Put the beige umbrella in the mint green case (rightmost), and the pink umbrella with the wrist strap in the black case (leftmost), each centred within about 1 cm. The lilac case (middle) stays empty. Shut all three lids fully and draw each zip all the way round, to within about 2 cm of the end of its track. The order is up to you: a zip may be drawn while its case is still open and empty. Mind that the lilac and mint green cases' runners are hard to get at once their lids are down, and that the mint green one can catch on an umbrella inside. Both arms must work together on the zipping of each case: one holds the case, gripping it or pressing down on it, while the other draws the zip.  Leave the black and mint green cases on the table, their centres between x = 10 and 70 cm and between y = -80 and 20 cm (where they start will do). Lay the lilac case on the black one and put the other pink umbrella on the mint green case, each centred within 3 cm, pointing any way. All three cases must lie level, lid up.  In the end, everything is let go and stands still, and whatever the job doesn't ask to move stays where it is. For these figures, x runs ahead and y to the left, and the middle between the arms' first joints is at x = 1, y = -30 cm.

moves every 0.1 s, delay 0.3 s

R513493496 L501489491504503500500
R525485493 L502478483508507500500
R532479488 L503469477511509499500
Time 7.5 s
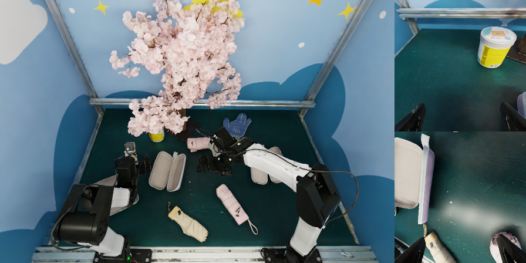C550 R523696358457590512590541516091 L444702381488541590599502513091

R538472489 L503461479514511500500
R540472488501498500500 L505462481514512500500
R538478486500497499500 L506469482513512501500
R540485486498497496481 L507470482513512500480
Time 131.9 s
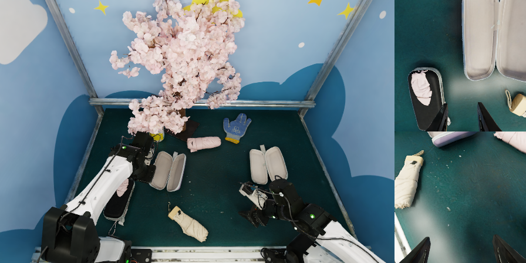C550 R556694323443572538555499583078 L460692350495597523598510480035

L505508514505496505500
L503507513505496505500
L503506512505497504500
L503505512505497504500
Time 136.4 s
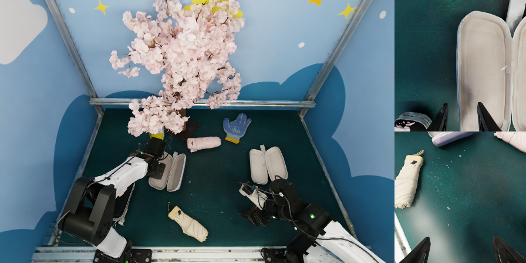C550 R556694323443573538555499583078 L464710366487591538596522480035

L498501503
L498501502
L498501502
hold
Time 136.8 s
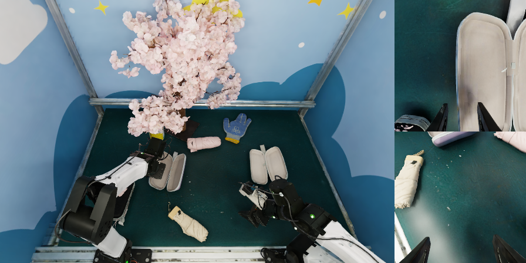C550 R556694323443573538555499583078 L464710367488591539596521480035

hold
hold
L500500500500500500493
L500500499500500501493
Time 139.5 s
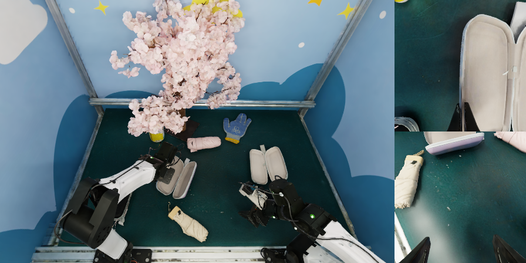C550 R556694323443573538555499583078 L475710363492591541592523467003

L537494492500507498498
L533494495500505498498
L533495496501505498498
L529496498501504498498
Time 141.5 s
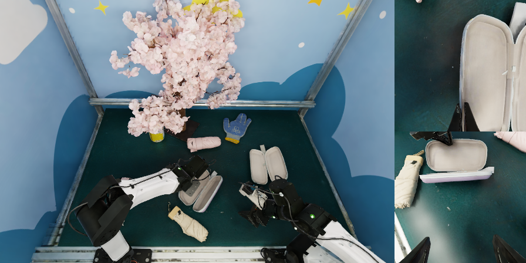C550 R556694323443573538555499583078 L502710353502590543582523447003

L504503499
L502503498
L502503498
L501503498
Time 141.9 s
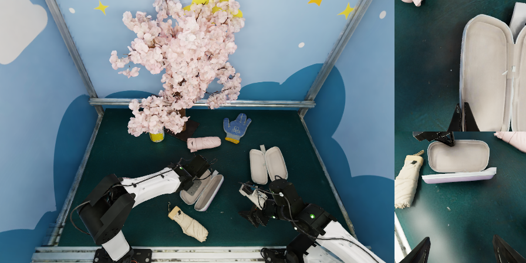C550 R556694323443573538555499583078 L503710354502590543582523448003

L500503498499501500534
L500502498499501500534
L499501498499501500522
L498497500
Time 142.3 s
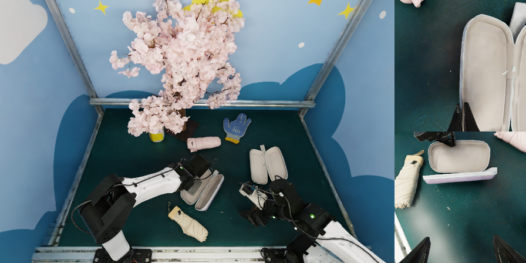C550 R556694323443573538555499583078 L504710354503591542582522448008

L498496501
L497496501
L498496500
L498496500
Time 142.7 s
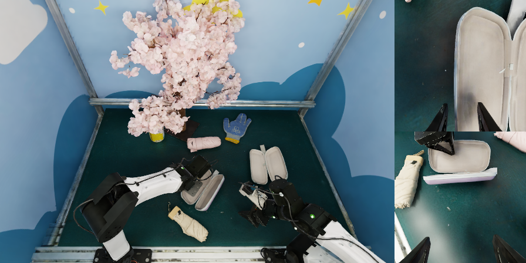C550 R556694323443573538555499583078 L505712353503592540582520447035

L499496501
L499495501
L500497501
L500498501
hold
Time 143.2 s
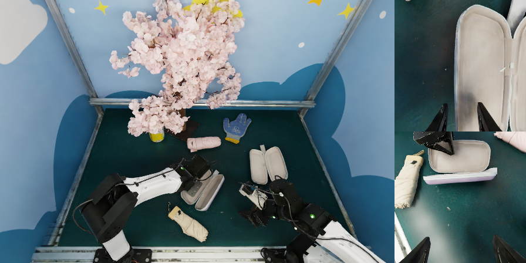C550 R556694323443573538555499583078 L504711353503592540582521446035

hold
L501488500499500501500
L502475500497500501500
L511470499490500501514
L520469498484499501514
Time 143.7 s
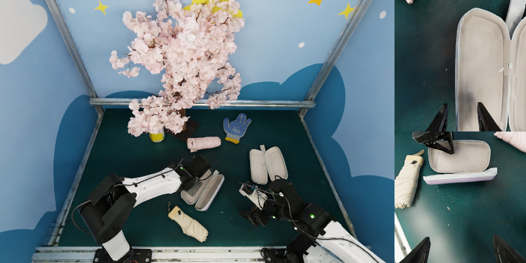C550 R556694323443573538555499583078 L504711352503591540582521446035

L526481492477499502519
L524499483471499506512
L520510476468498507518
L518509475467498507512
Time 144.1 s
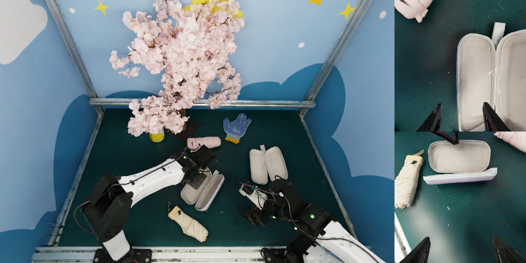C550 R556694323443573538555499583078 L510699355505593536581517445051

L512515477474498505508
L507523479480498504500
L500533480485498504506
L501539486490498503505
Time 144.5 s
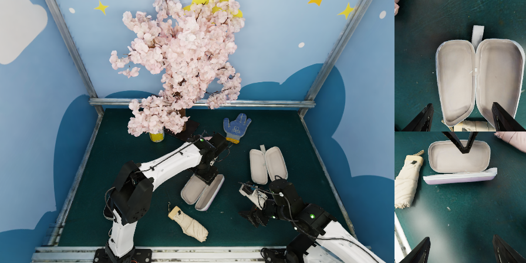C550 R556694323443573538555499583078 L518698354501599513581507442071

L502543489493498502513
L505542492495498501511
L508531496497498500506
L509528498497498499500
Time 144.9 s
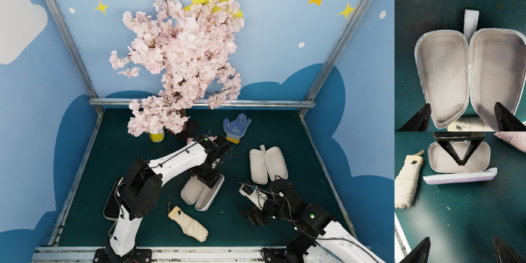C550 R556694323443573538555499583078 L518704351498600502581503442079

L508526498497498499500
L506528496497498500500
L505525495497498500500
L505522495497498500500
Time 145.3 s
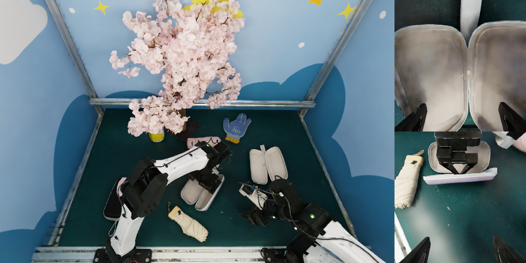C550 R556694323443573538555499583078 L519711350497600502581503442088

L505521496497498500500
L504522496496498501500
L503524495496498501500
L503525494496498501500
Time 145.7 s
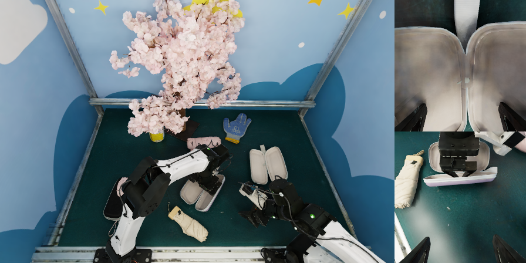C550 R556694323443573538555499583078 L520715349498600502581503442088

L502524493496499501500
L502521494496499501500
L502519494495499502500
L502517494495499502500
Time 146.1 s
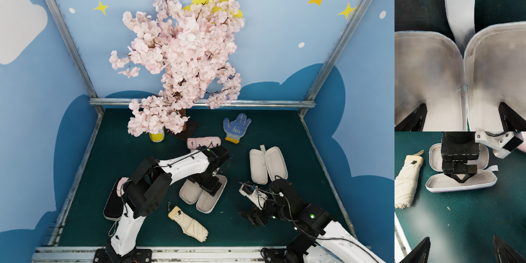C550 R556694323443573538555499583078 L520717350499600503581503442088

L501517494495499502500
L502516494495499502500
L502515494496499501500
L501513494496499501500
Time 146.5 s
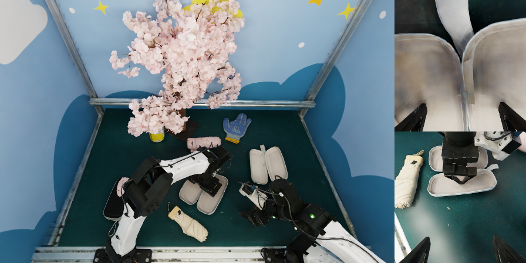C550 R556694323443573538555499583078 L520718350499600503581503442088

L501510495497499501500
L501510495497499501500
L501495495497499501500
L501480495497499501500
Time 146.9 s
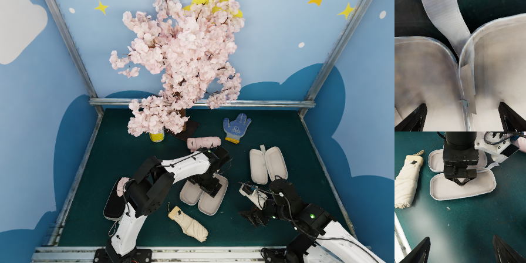C550 R556694323443573538555499583078 L520720350498600502582503442088

L501467495497499500500
L496465498496499493493
L489468502496499486493
L483475503495500479486
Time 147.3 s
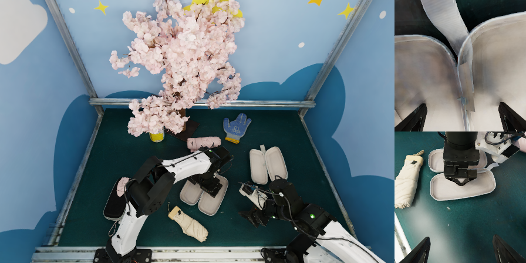C550 R556694323443573538555499583078 L521717349497600499582502442088

L481477510496500474486
L488479514498501470486
L494482514499502468486
L497483512499503467486
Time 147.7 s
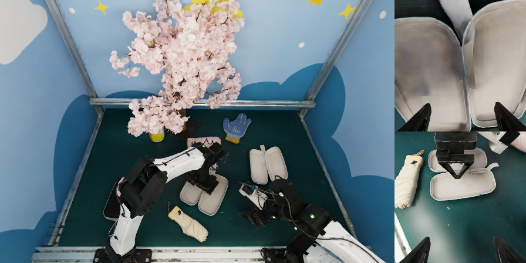C550 R556694323443573538555499583078 L517714348507599492583490445074

L497482513500504466486
R488505508 L500483512502504470486
R477511516500501501500 L503485511503504474486
R469514522 L506486508504504478486
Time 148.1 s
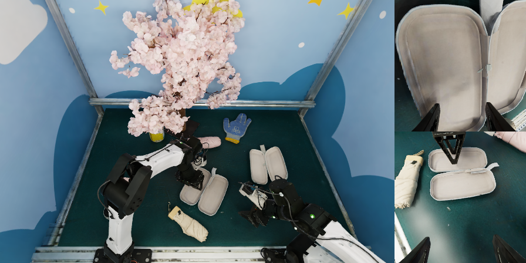C550 R556694323443573538555499583078 L510715350531594485579465450053

R466513528502504502500 L507491507505504483486
R466509530505505503500 L505498506505503488486
R467505531506505504500 L504503506505502492486
R474496526507505505500 L503502506505501494486
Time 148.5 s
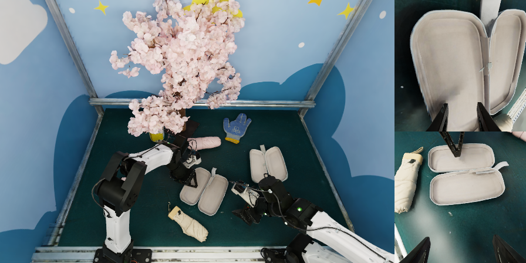C550 R550700326444576534554502584078 L509715351549585482571449451031

R476492525507505505500 L502504506504501495489
R478492522506504505500 L501504506503501496492
R480496520505503504500 L501505505503501496495
R483498517504503503500 L500505504502501497500
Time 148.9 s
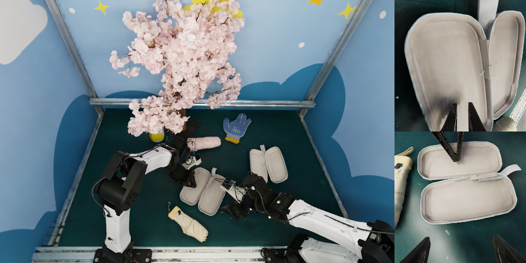C550 R542706331446577534555502583078 L510718352553583483567446449010

R485497514504503502500 L499504503502500497500
R487496512503502502500 L498506503
R488496512503502502500 L497507503
R490497511503502502500 L497509503
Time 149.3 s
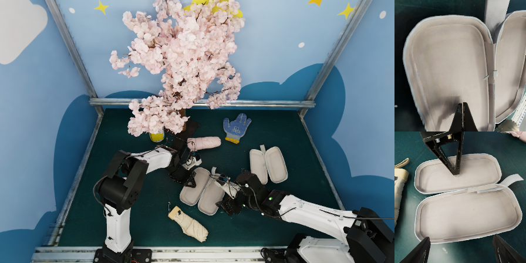C550 R537707336445575536557502582078 L511719352555582483566445449000

R490498510503502501500 L496510503
R491498509503502501500 L496511502
R493497507502502501500 L495511502
R495496506502502501500 L494511502
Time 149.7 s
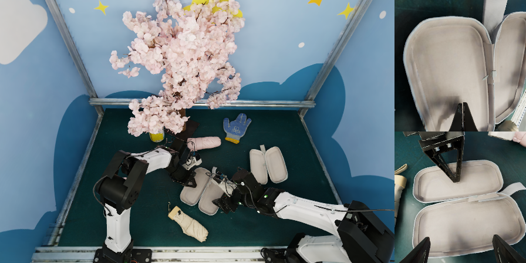C550 R534707338444574537557501582078 L511719352557580484565443449000

R497496505502502501500 L494511502502500503500
R497497504502502501500 L494511502502500503500
R498498504 L493511502502500503500
R498498503 L493511502502500503500
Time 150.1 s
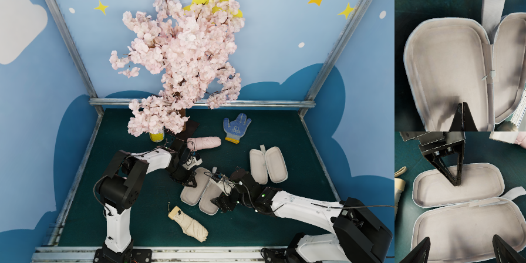C550 R533707339444574538557501582078 L512719353558580484564443449000

R498498503 L493511502502500503500
R499499502 L493511502502500503500
R499499502 L493511502502500503500
L493511502502500503500
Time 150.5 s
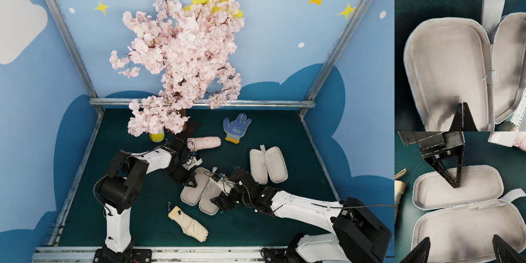C550 R532707339444573539558501582078 L512719353558580484564443449000

L493511502502500503500
L493511502502500503500
L493511502502500503500
L493511502501500503500
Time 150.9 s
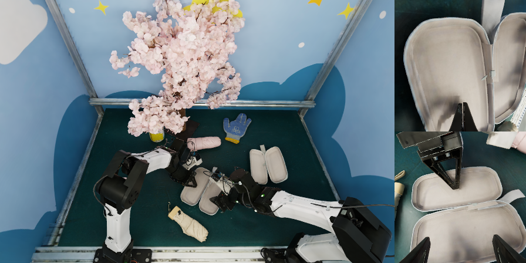C550 R532706340444573540558501581078 L512719353558580484564443449000

R503511500500495500500 L493511502502500503500
R506519501500491500500 L493511502502500503500
R507521500500490500500 L493511502502500503500
R509523497499490499500 L493511502502500503500
R506521494500490500500 L493511502502500503500
R505519494500491501500 L493511502502500503500
R506517494500493500500 L493511502502500503500
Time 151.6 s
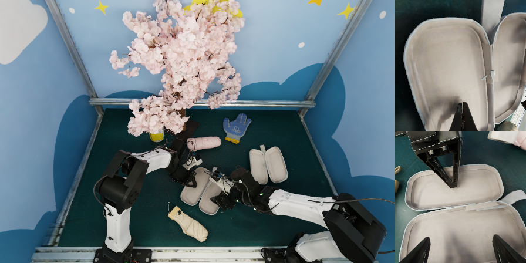C550 R533710342443573537555500584078 L512719353558579484564443449000

R505515494499495500500 L493511502501500503500
R507517492498496499500 L493511502501500503500
R508520491497497499500 L493511502502500504500
R509521491496498498500 L493510501502500504500
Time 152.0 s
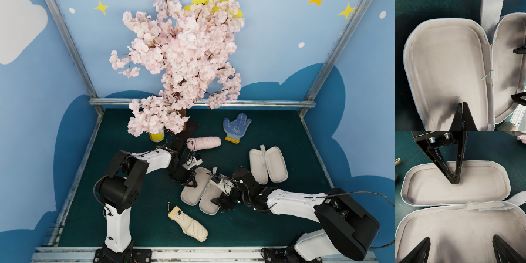C550 R532713342439571535549499587078 L512719353559579484563442448000

R510522490496499498500 L493510501502500504500
R511520489495499497500 L492511501502500504500
R511518488495499497500 L492511501502500504500
R511516489495499497500 L492511501502500505500
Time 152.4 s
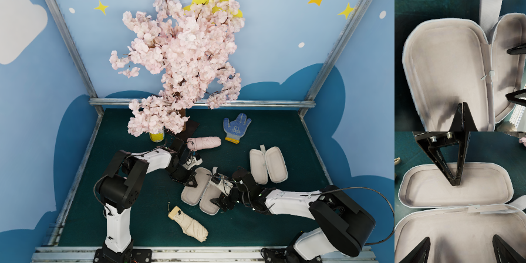C550 R532715343438570535548498588078 L512719353560578483563441449000

R511516489494499497500 L492511501502500505500
R511516488494499497500 L492511501502500505500
R511516488494499496500 L492511501502500505500
R511516489495499496500 L492511501502500505500
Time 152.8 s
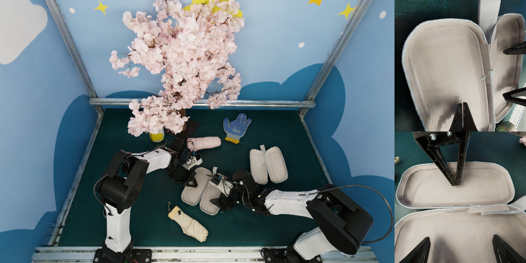C550 R532716343437569536548498588078 L512719353560578483562441449000

R509513491495500497500 L491512501502500506500
R507510493496500497500 L490512501502500506500
R506509494496500497500 L490512501502500506500
R506509494496501497500 L490512501501500506500
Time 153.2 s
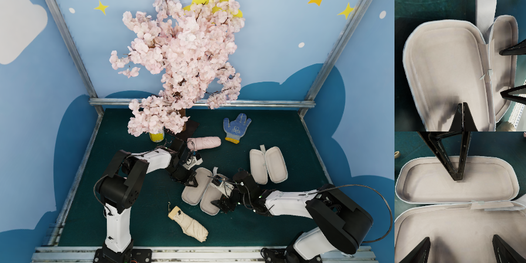C550 R533717342437570534547499588078 L513718353561577483562440448000

R506508494496501497500 L490513501501500506500
R505508495496501497500 L490513501501500506500
R504507496497501498500 L490513501501500507500
R504505497498501498500 L489513501501499507500
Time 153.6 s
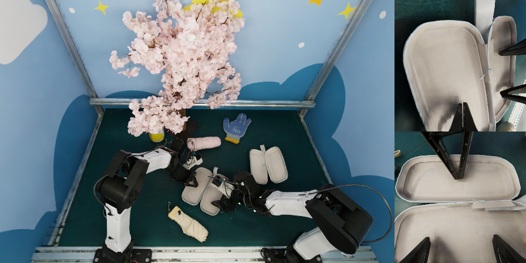C550 R533718341437570534546499589078 L513718353561577483561440448000

R503505497 L489513501501499507500
R503505497 L489513500501499507500
R524538478486502486500 L489513500501499507500
R545570458474504473500 L489513500501499507500
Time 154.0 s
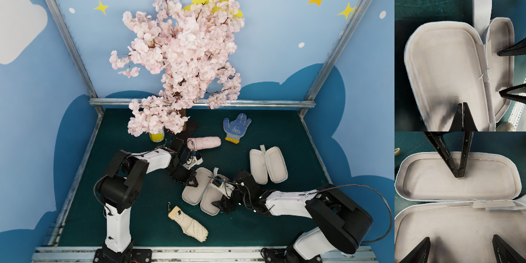C550 R533718341437570533546499589078 L513718353562577483561440448000

R544568459474504474500 L489514500501499507500
R542560460476503476500 L487516500501499509500
R542558459477503477500 L487516500501499509500
R543558459478503476500 L487516500501499509500
R543558459478503476500 L487516500501499509500
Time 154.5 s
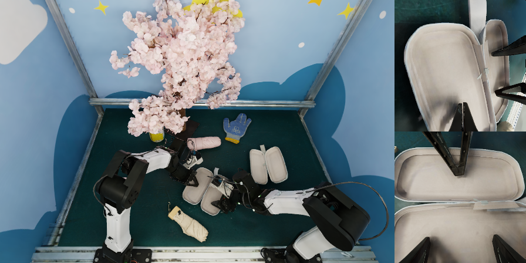C550 R533719342438572532547500589078 L514717353563576483560439448000

R543558459478503476500 L487516500501499509500
R543558459478503476500 L487516500501499509500
R543558459478503476500 L487516500501499509500
R543558459478503476500 L487497499501499509500
R543558459478503476500 L487478498501499509500
R543558459478503476500 L484462489504495512513
R543558459478503476500 L482448479507491513513
R543558459478502476500 L483438469511487511526
R543558459478502476500 L484438462512485511516
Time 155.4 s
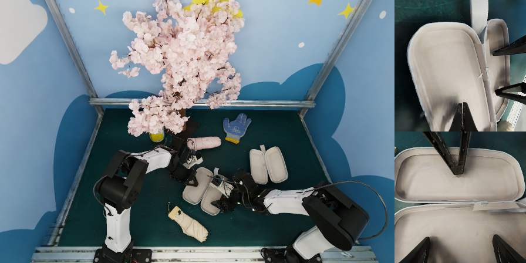C550 R533719342438572532547501588078 L512717353560579483563442449001

R543558459478502476500 L487459473508487508508
R543558459478502476500 L489479488503490506500
R543558459478502476500 L492494499500492504500
R543558459478503476500 L493498500500495502500
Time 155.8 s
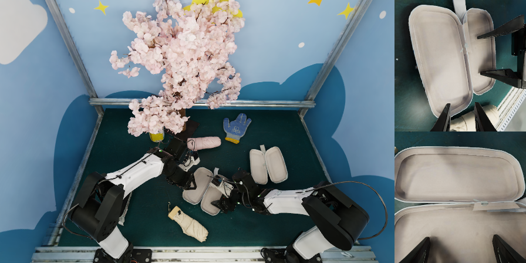C550 R533719342438572532547501588078 L508701343551586497573455448028

R543558459478502476500 L496496500500497500500
R543558459478502476500 L498494500
R543558459478502476500 L499492501
R543558458478502476500 L499492502
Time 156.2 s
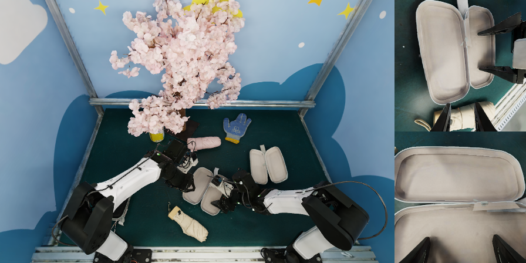C550 R533719342438572532547501588078 L506699341546589500578459453028

R543558458478502476500 L500492502
R543558459478502476500 L500493502
R543558459478502476500 L501495502
R543558459478503476500 L501497502
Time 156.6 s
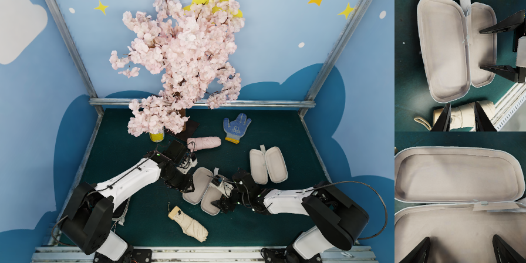C550 R533719342438572532547501588078 L506699340546589500579459454028

R543558458478502476500 L501498501
R544558458478503476500 L501498501
R543558459478502476500 L501498501
R543558458478502476500 L501498501
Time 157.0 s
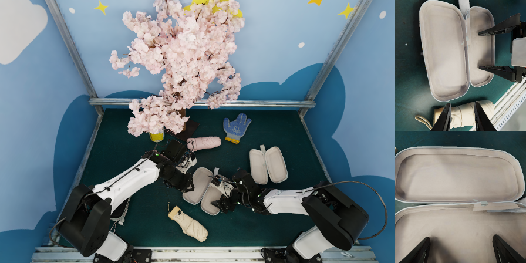C550 R533719342438572532547501588078 L506698341547588501579459454028

R543558458478502476500 L502498501
R543558458478502476500 L502499501
R543558458478503476500
R543558458478502476500
R543558459478502476500
R543558459478503476500 L504502502496494502500
R543558458478502476500 L507504504491488503500
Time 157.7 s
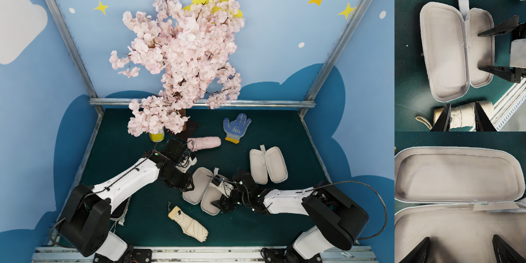C550 R533719342438572532547501588078 L506697341547588502579459454028

R543558458478502476500 L510508505487483505500
R543558458478502476500 L509514505484481507500
R543558458478502476500 L508516502483480509500
R543558458478502476500 L506515502482479509500
R543558458478502476500 L506514502483478510500
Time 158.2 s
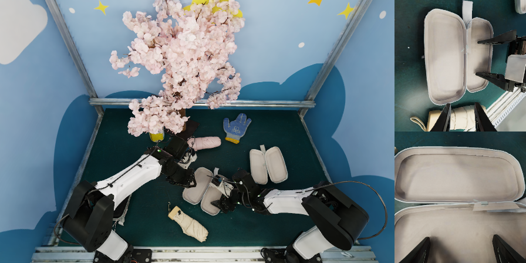C550 R533719342438572532547501588078 L508696344547588501583457465028

R543558458478503476500 L506515502482478510500
R543558458478502476500 L506516501482478510500
R543558458478502476500 L505517500482478510500
R544558459478503476500 L504517499482478511500
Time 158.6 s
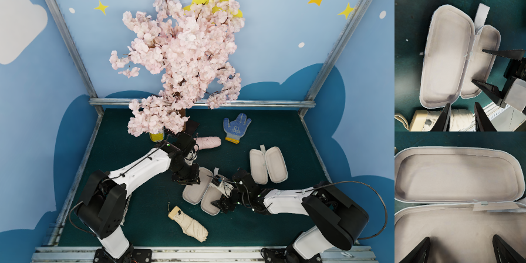C550 R533719342438572532547501588078 L512698347543590496590457489028

R544558458478503476500 L505516499481479511500
R543558458478502476500 L505516499481479511500
R543558458478502476500 L505517498481479511500
R543558458478502476500 L504517495480479511500
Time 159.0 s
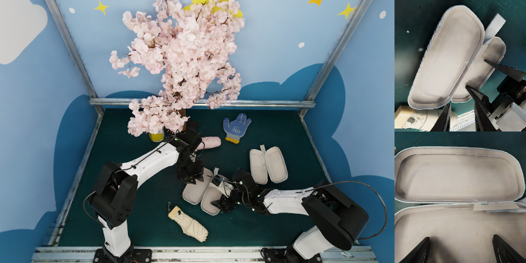C550 R533719342438572532547501588078 L515700349539592490592462514028

R543558458478502476500 L505517494480479510500
R543558458478502476500 L508517495479479510500
R543558458478502476500 L509518496479479510500
R543558458478502476500 L511519496479479510500
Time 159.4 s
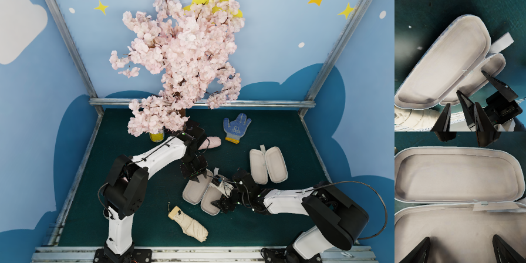C550 R533719342438572532547501588078 L518702353536592485588471538028

R543558458478502476500 L509520494478479510500
R543558458478502476500 L508519492478479510500
R543558458478503476500 L506519491478479510500
R543558458478502476500 L502516489482485509500
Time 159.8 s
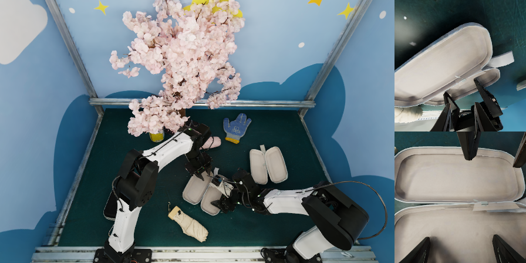C550 R533719342438572532547501588078 L522705356536591479579483558028

R543558458478502476500 L500515488482484509500
R543558459478503476500 L499516488480483509500
R543558458478502476500 L499518488483486508500
R543558458478502476500 L498520487485490508500
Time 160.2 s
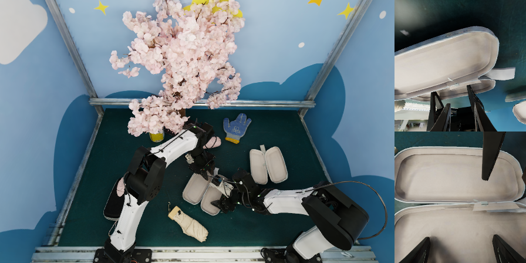C550 R533719342438572532547501588078 L526708358536589472568495573028

R543558458478502476500 L495521487488494507500
R543558458478502476500 L495519488490496506500
R543558458478502476500 L495516489492497505500
R543558458478503476500 L495515490493498505500
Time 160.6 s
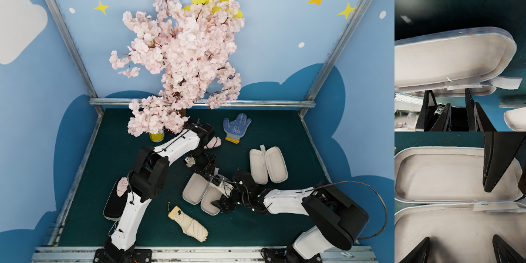C550 R533719342438572532547501588078 L527710357537587468559505581028

R543558458478503476500 L494514490493499505500
R544558458478503476500 L494514490494499505500
R544558459478503476500 L494514490494499505500
R544558459478503476500 L494514490494499505500
